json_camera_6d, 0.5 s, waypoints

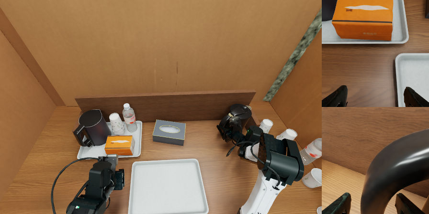R 344 104 876, -48 -48 73, 87 -35 34, 42. L -195 276 662, -1 -3 100, 100 -4 0, 54. Camera 820, -2 -69 -73
{"right": {"position": [0.344, 0.104, 0.876], "rotation": [-0.096, -0.801, -0.591, 0.871, -0.354, 0.340], "gripper": 0.042}, "left": {"position": [-0.195, 0.276, 0.662], "rotation": [-0.036, -0.999, -0.034, 0.999, -0.036, 0.005], "gripper": 0.054}}

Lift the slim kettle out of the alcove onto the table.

{"right": {"position": [0.347, 0.105, 0.874], "rotation": [-0.095, -0.800, -0.592, 0.876, -0.349, 0.332], "gripper": 0.003}, "left": {"position": [-0.195, 0.276, 0.662], "rotation": [-0.035, -0.999, -0.033, 0.999, -0.035, 0.004], "gripper": 0.054}}
